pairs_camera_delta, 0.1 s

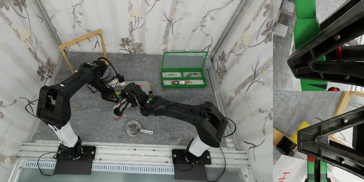R -69 10 858, -50 -25 83, -58 -61 -54, 17. L -112 46 862, 59 61 52, 25 47 -84, 34. Camera 903, 1 -53 -85

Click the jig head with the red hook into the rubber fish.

R: position x=+2 y=-3 z=-1 rotation rx=+0.1 ry=-0.1 rz=+0.3 grip=-17 | L: position x=-19 y=-16 z=-11 rotation rx=+0.2 ry=-0.7 rz=+0.1 grip=-1
